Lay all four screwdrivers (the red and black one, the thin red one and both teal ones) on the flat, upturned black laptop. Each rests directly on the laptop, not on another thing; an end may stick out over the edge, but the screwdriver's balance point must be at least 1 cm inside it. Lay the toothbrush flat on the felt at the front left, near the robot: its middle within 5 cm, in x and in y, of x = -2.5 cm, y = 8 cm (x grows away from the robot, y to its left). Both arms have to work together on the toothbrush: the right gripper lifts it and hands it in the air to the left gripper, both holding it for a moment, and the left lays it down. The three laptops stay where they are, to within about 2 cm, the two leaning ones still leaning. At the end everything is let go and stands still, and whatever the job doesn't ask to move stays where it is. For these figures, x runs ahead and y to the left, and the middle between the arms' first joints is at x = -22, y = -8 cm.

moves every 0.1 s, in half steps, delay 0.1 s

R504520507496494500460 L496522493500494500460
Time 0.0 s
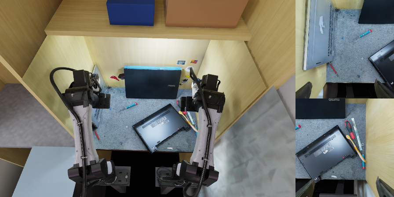C556 R557672354499589545600501499092 L447669357501588548600500497092

R508542514490488498460 L492544486501488502460
R509562522486482499460 L488562477502482504460
R514572526486478499472 L486560469505478504473
R511558521488480499484 L485546472506478503486
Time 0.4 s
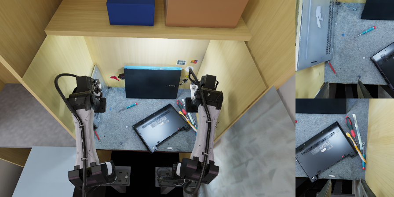C556 R558679356498592539600501503034 L446680355500589546600500502034

R509558520488476499500 L485550472506476503500
R509562525487474498500 L483558473505476504500
R511570526486474499500 L482562471505474504500
R511574526485474497500 L482562471505474504500
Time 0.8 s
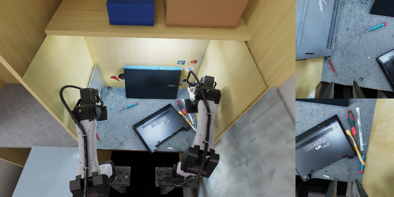C556 R560690360495595531599500513025 L444691351494588547599501512026

R513574525485474497500 L483564468505474504500
R512570523486474496500 L486562469503474505500
R515574524486474494500 L486562469503474505500
R517576523485474492500 L484564470506472506500
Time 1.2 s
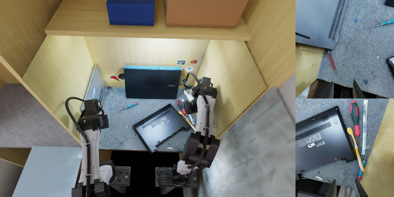C556 R562702364493597521597501525025 L443704345488588545597502523026

R518574522485474492500 L484564470506474506500
R517574520484474491500 L482564471505474504500
R517574523485472490500 L481566474505472504500
R517568518486474491500 L481558476503474505500
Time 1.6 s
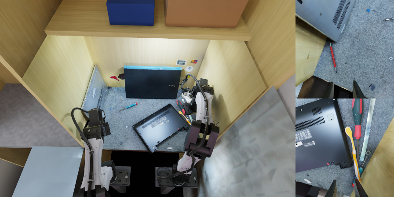C556 R565715368494599513594501535025 L441717340481588543594504534026

R515562515486476491500 L479550482503476505500
R512552514489478492500 L479542491506480506500
R510544515492482493500 L480536492506482506500
R508536514492484493500 L482528491505484504500
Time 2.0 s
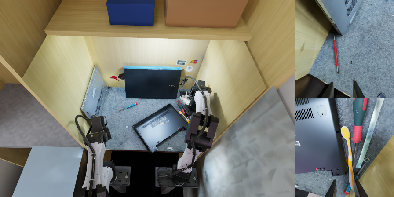C556 R567724370497600505590501543025 L439728337476588541590505543026

R507530512494486494500 L484520495505486504500
R506522515497486495500 L485514497505488504500
R506516515498488496500 L485510497505488504500
R506516515498490496500 L485510497505488504500
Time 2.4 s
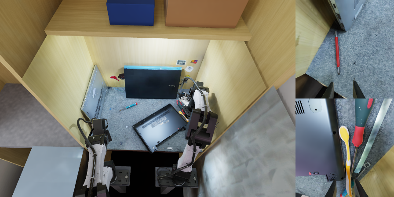C556 R568729371499600501588501548025 L439732336474588540589505546026

R505516518500490496500 L485510497503488505500
R506512520500490496500 L485510497503488505500
R503510519500490496500 L485508497503490505500
R503504519503492496500 L487506498502492504500
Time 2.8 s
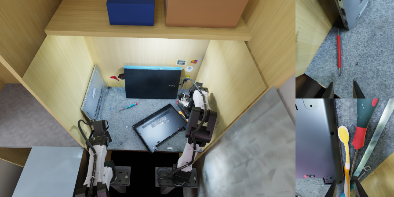C556 R569733371499600498587501550025 L438735335472588539587505549026

R503498519504494498500 L488502499502494504500
R503494519505494497500 L488498502504494503500
R502494517504494498500 L489496501502494504500
R502494517504496498500 L491496500502494504500
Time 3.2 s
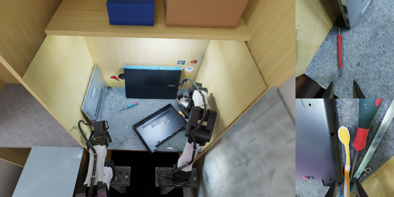C556 R569733371500600497586502551025 L438736335472588539587506550026

R502494517504496498500 L491496500502494504500
R501494515504496498500 L492496502502496504500
R501496511 L494496501
R501498506 L496498500
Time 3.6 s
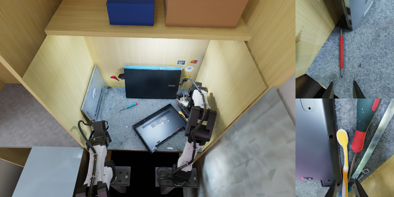C556 R569733372500600498585501552025 L437735335470587539586506551026

R500500504
hold
hold
hold
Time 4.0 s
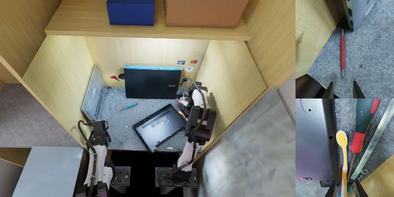C556 R569733373501600499585500553025 L437735335470587539585507552026

hold
R501510502500500500487
R501518502500500500487
R499518498500500500494
R498520492
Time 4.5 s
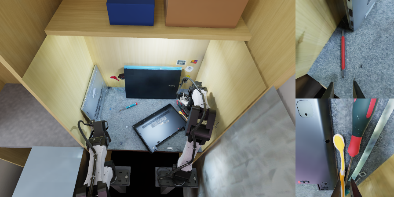C556 R569734375501600501585498553012 L436735335469587539585507552026

R495524487
R494530480492498502500
R494536476490498503500
R493538474490498503500
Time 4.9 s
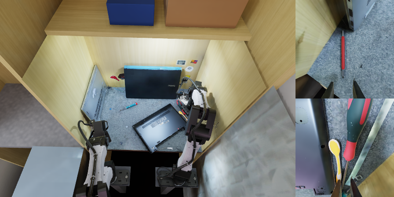C556 R570735377502600504585496553012 L436735335469587539585507552026

R493532474490500503500
R493526474490500503500
R493522474492500502500
R493520474492500502500
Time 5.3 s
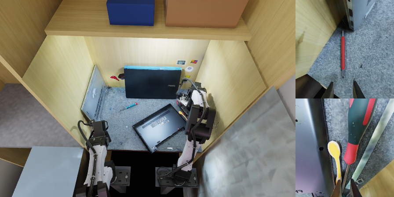C556 R570737377502600503584497554012 L436735335469587539585507552026

R493518474492500502500
R493516474492500502500
R494512480494500501500
R497506490
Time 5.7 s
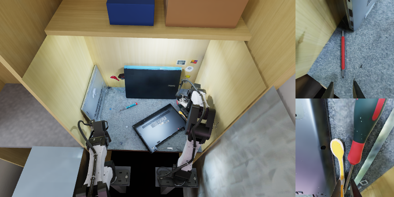C556 R569739375501600501584499554012 L436735335469587539585507552026

R500500496
hold
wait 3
R500504500 L495514507
R500510500 L489526513
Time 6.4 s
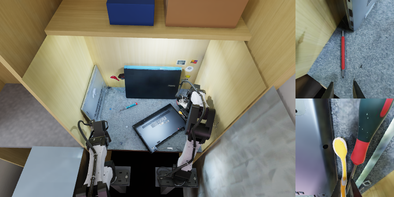C556 R569740374501600499584500554012 L436735336469586540585506552026

R500510500 L491530505
R500510500 L497536499492502498500
R499512503 L501534502494504497500
R499512503 L498528505495504498500
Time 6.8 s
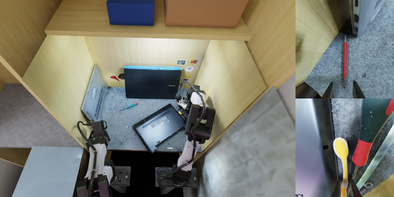C556 R568741373501600500584500554012 L434738338467585541584506554026

R499512503 L501528502494504497500
R498510501 L502520499494504497500
R498510501 L504520498494504497500
R498512501 L504520503496504497500
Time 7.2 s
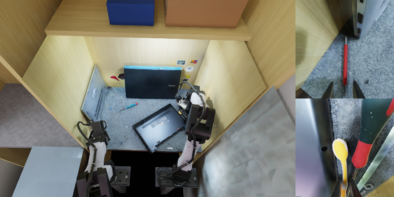C556 R569741373501600500584499554012 L433741339467586540584507554026

R498514501 L502524504496504497500
R498516501 L502524499494504497500
R498516501 L503518496494504497500
R498514501 L505512497495504496500
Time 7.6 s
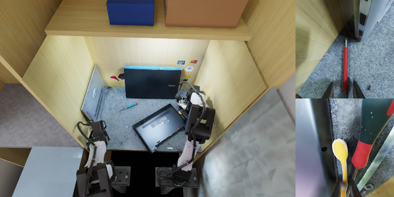C556 R569742373501600500584499554012 L432743340467585540583507555026

R498514501 L508510498496504497500
R498514501 L508510498496504497500
R497514499 L508510498496504497500
R497514499 L508510498496504497500
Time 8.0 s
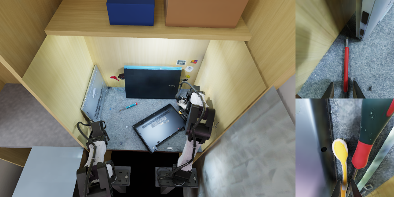C556 R569742374501600500584499554012 L432743340467586540583507555026

R499514498 L508508498496504497500
R499514498 L507504501
R499514498 L504504500
R499514498 L502504499
R499514498 L502504499
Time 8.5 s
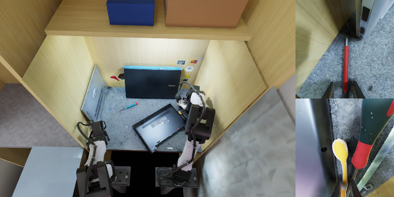C556 R569742374501600500584499554012 L432744339467586539584507554026

R499514498
R499514498
R499510498
R499504498
R499500498
R499494498
R498492501
R497488504
R494486510
R494486514
R498484517
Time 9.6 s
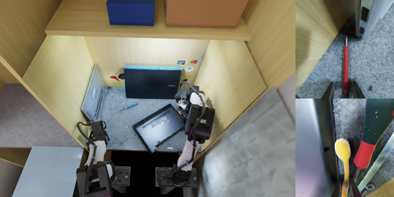C556 R568742373501600499584500555012 L432744340467586539584507554026

R501482520
R501480520
R501480520
R501480520
R501480520
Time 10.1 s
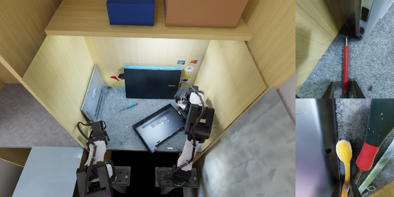C556 R568742373501600498584500555012 L432744340467586539584507554026

R501484515
R502492508
R499496503
hold
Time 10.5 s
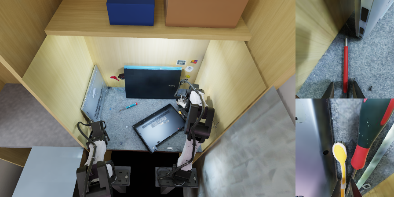C556 R568740375502600500584498554012 L432744340467586539584507554026

hold
R498504501
R498510501
R497516499
R496520497
R495524496
R494526492
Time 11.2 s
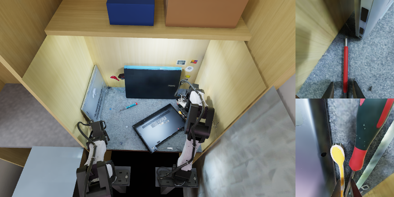C556 R568741376502600501584498554012 L432744340467586539584507554026

R493524488
R494520485
R494520485495500503500
R493520483495500503500
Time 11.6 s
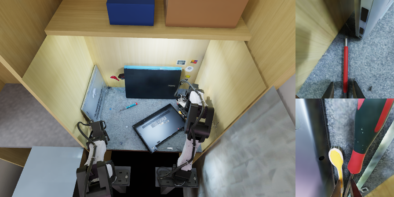C556 R568741377502600502584497554012 L432744340467586539584507554026

R493520483495500503500
R493520483495500503500
R493518483495500503500
R493518483495500503500
R493518483495500503500
R493518483495500503500
R493518483495500503500
R493518483495500503500
R493518483495500503500
R496498497503500501500
R499476512509500500500
R500478509509500500500
R499478507506500499500
R498480501
R497480495503500501500
R496480493
R494480489498500501500
R494480485496500502500
R494480489
R498480501
R500480504
